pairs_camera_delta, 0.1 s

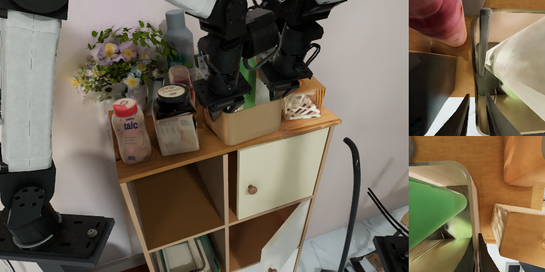R 165 -89 674, -6 60 80, 95 -21 23, 5. L 33 -47 629, -1 57 82, 92 -32 24, 26. Camera 410, -6 -80 -60

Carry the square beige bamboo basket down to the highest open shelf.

R: position x=-1 y=+3 z=+2 rotation rx=-0.6 ry=+0.0 rz=+0.2 grip=-4 | L: position x=-2 y=-8 z=+8 rotation rx=+1.3 ry=-1.4 rz=+0.3 grip=-8
